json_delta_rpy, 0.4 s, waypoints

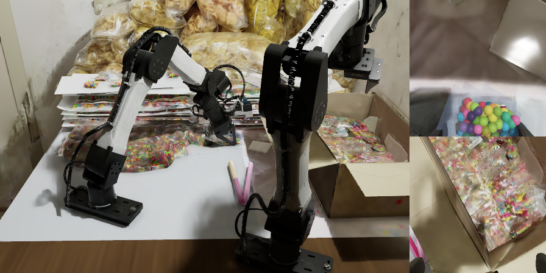R 275 -277 319, 48 -2 -88, -2 -100 2, 94. L 464 53 14, 25 -45 -86, -87 -50 1, 55. Camera -629 -319 642, 81 35 -48, 40 -92 0

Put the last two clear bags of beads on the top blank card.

{"right": {"position": {"x": -0.1, "y": 0.0, "z": 0.1}}, "left": {"position": {"x": 2.7, "y": -3.0, "z": 32.3}, "rotation": {"roll": -2.1, "pitch": -1.3, "yaw": 3.7}, "grip": 0.36}}
